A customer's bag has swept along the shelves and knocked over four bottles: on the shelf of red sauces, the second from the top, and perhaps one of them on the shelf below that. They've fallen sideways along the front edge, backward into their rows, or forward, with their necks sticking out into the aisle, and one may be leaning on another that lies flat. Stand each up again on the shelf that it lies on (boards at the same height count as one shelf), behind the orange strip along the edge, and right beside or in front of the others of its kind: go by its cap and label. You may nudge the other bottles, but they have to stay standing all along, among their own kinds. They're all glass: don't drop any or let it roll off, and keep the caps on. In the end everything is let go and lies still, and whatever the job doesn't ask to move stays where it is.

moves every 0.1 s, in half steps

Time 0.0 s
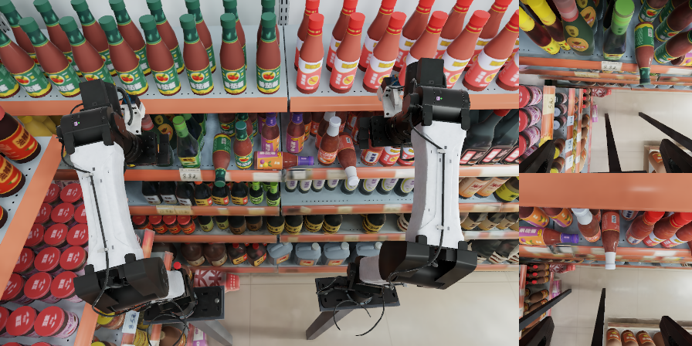C556 R568645371496588548600502505095 L433646361501589546600497505095

R514512504502500500477 L525512506508514503460
R529524507504500501477 L549522512517526507460
R539536510506500501488 L570528517525538508479
R541532511508498501500 L573516524533542511500
R536526516512496500500 L572508534539544510500
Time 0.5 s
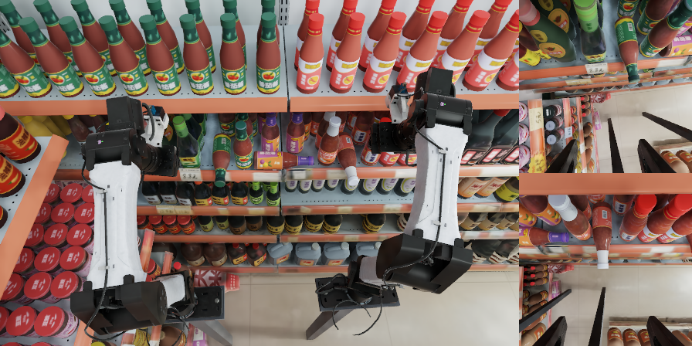C556 R574652372497588547600503502072 L443654361507585552599500487055

R536522518514494500500 L575510538539544510500
R536524518514494500500 L575510540539546510500
R538524518514494500500 L579508541541546511500
R538524518514494500500 L577506541543546509500
R536524518514492500500 L579504539543546509500
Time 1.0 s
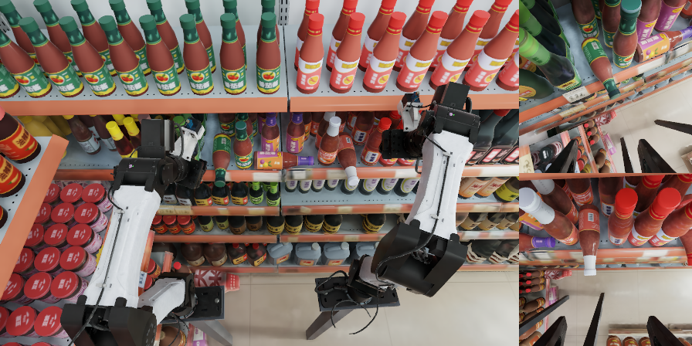C556 R582659374496586550600504500072 L457661364517577561592509463055

R536526518514492500500 L579502539543546509500
R538528518512494500500 L583500537543546509500
R537530520512494500500 L583500537543546507500
R539532522512494500500 L583498536543548507500
R539536522510494502500 L583496536544548505500
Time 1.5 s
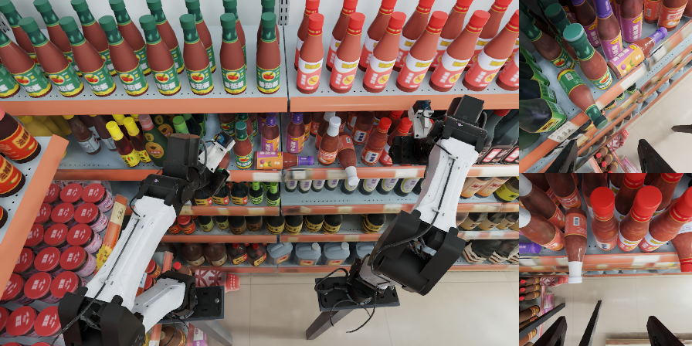C556 R592666376497583555600504500072 L473670369533566567576524439055

R539538520510494502500 L586494534546548505500
R539536520510494502500 L588500532543548507500
R539536520510494502500 L590502533543550507500
R539534520510494502500 L590500533543550507500
R539536520510494502500 L590498531544550505500
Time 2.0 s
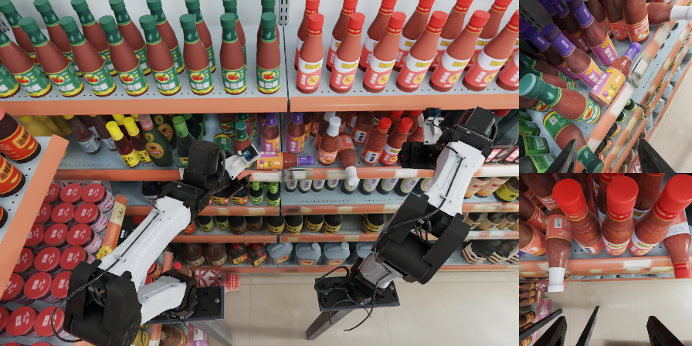C556 R600673378496582558600505499072 L486676372548558566556538427055

R540536518510494502500 L591498527544550505500
R540536518510494502500 L591498525544550505500
R539536520510494502500 L592498523544550505500
R537536520510496502500 L592498523544552503500
R537536520510496502500 L592500521544552503500
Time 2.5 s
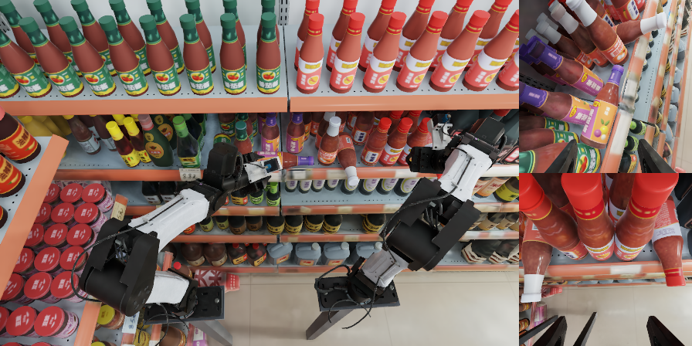C556 R610681381496579561600506499072 L503683377564549559529555422055

R538536518510496502500 L593500517544552503500
R539536520508496501500 L593498515546552503500
R539536520508496503500 L595490517546552503500
R539534524508496503500 L596484523548552502500
R541530525508496503500 L598480524549554500500
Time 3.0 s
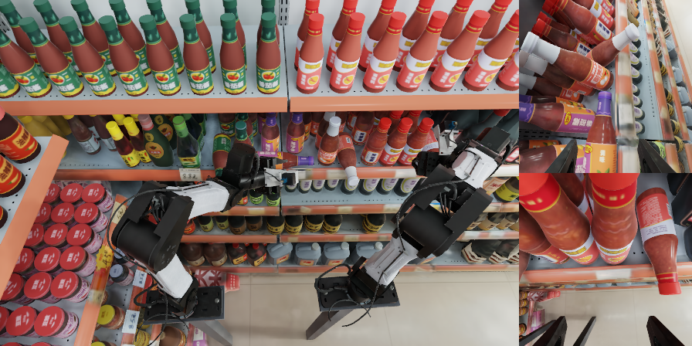C556 R618690384495578562600508498072 L518691380577544546503570428055

R544520531508496499500 L596486519546554501500
R547514534508496499500 L593492515544554503500
R547512536506496499500 L593498511542554503500
R547516534506498499500 L591504510540554502500
R544518531 L590510508538554504500
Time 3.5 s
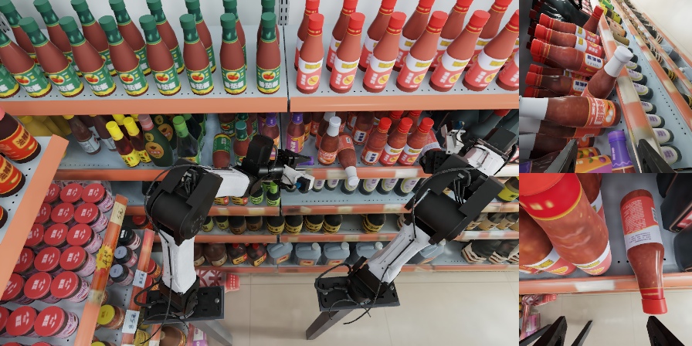C556 R627695390496577563600508498072 L535695385587539530481583448055

R544520531504498503500 L588512506538552506500
R546518532 L587518502535552508500
R545520534 L583526497533552509500
R540522529 L580534496529552511500
R534520526502498502500 L570536493525548510500
